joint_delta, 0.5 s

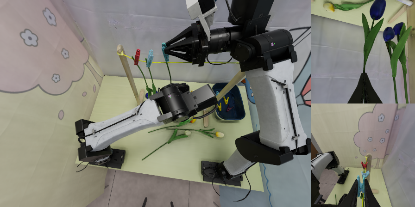R joints 25 112 139 -51 -71 -19, 321 16 484, -13 98 -13, 99 12 -6, 15. L joints -63 113 122 -77 -52 112, 312 -7 298, 81 15 -57, -23 97 -7, 3. Camera 58 9 730, 36 9 -93, 12 -99 -5

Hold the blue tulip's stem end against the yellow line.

R503494502520510501485 L500493492505512504497
